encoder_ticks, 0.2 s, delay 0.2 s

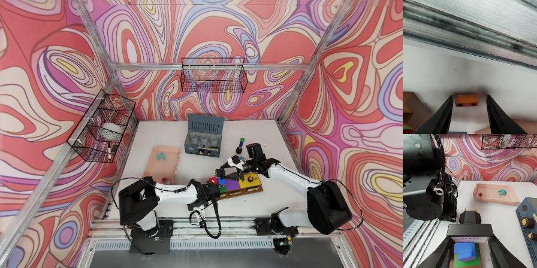R joints 22 79 43 -14 -67 -48, 212 -50 176, -11 95 -29, 99 11 -1, 52. L joints -69 91 46 -45 -11 96, 114 91 17, 16 7 -98, -28 96 2, 50. Camera -121 64 886, 64 -1 -77, -1 -100 0
2303,2948,2533,1889,1284,1507,52,1264,3081,2575,1532,1927,3135,50

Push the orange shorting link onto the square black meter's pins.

2303,2948,2533,1889,1287,1507,36,1273,3082,2577,1547,1926,3132,50
